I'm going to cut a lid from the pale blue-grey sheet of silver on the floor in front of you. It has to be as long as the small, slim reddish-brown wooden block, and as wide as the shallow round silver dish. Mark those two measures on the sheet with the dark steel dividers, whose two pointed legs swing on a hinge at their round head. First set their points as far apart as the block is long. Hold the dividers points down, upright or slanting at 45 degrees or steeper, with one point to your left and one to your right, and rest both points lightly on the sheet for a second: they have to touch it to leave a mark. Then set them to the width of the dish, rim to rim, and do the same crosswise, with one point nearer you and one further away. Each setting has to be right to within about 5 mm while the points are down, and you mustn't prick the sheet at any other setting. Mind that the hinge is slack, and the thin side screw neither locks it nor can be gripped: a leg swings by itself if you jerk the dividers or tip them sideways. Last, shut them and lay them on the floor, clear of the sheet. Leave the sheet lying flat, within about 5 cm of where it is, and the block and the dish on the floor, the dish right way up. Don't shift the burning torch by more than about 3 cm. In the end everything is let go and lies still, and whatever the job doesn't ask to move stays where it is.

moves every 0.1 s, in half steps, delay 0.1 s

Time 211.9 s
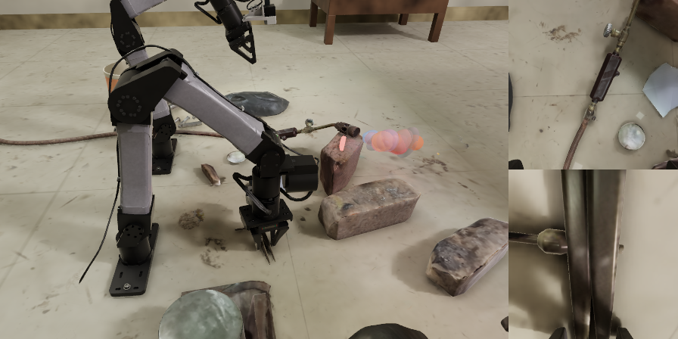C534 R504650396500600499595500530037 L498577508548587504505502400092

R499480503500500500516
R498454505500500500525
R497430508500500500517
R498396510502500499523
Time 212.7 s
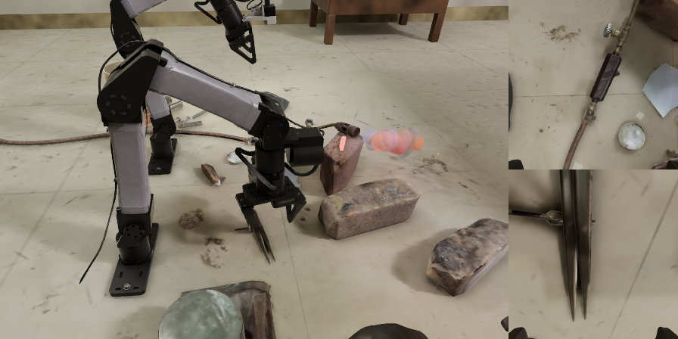C534 R507631398503600500595497532091 L498577508548587504505502400092

R471444504499504507500
R474468502499506507500
R481472503
R490472503
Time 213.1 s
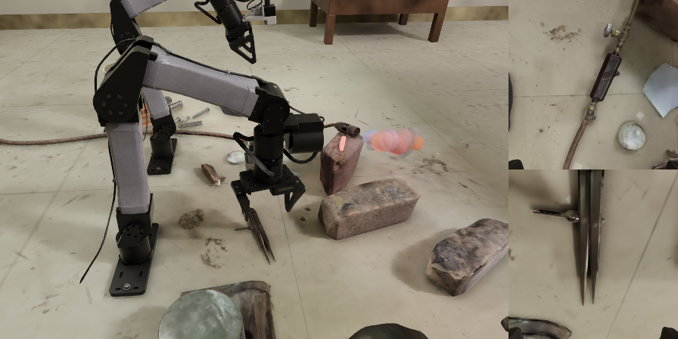C534 R504629398499600499595501532092 L498577508548587504505502400092

R493472504
R496474502
R496482502
R498490501
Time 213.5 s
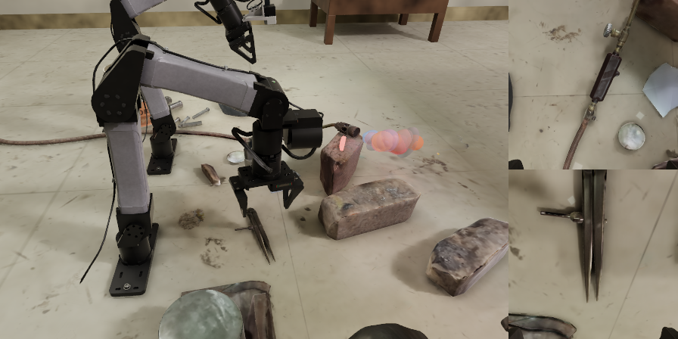C534 R504626398500600499595500530092 L498577508548587504505502400092

hold
hold
hold
hold
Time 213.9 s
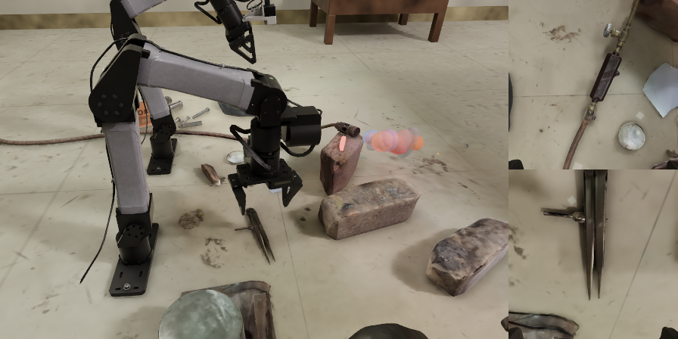C534 R503625398499600499596501529092 L498577508548587504505502400092

hold
hold
hold
hold
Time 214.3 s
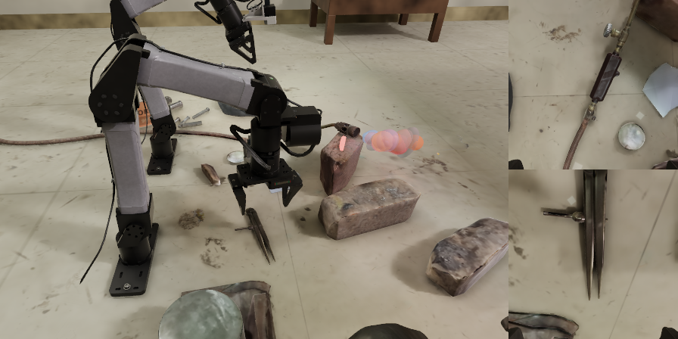C534 R503625398499600499596501529092 L498577508548587504505502400092

hold
hold
hold
hold
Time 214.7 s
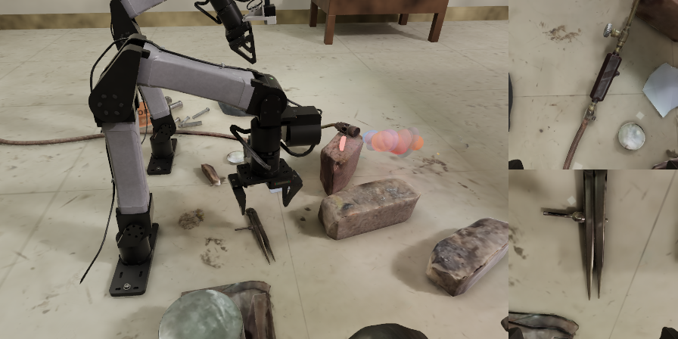C534 R503625398499600499596501529092 L498577508548587504505502400092

hold
hold
